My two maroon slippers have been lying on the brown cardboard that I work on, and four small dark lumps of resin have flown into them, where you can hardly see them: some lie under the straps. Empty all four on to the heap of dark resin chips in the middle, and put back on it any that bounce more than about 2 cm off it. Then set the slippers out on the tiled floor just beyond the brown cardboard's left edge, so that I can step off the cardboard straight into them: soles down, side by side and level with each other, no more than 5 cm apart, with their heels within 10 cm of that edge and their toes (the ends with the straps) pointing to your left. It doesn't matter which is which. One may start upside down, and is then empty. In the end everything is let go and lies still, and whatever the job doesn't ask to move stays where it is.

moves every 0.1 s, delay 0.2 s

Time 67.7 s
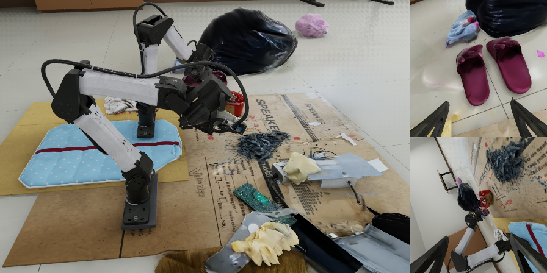C533 R514608454539537584460589479092 L494645620501554584598517488090

hold
hold
hold
hold
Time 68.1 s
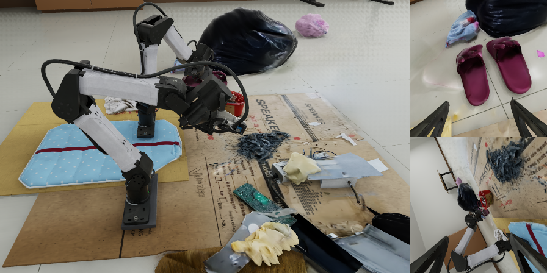C533 R514608454539537584460589479092 L494645620501554584598517488090

done
